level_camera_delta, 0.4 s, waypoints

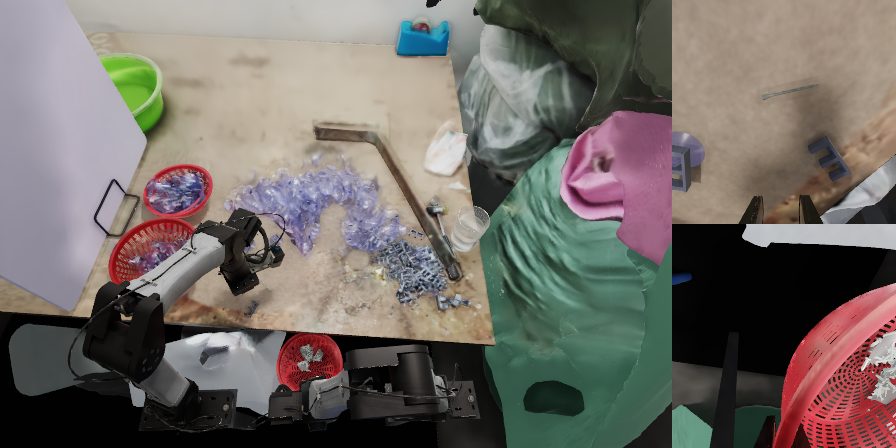R -40 1032 105, -4 98 21, -27 -21 94, 10. L -224 888 349, 0 100 0, 51 0 -86, 22. Camera 957, 1 86 51, 100 -1 0

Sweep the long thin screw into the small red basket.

R500500501500500499492 L518548512498503501492
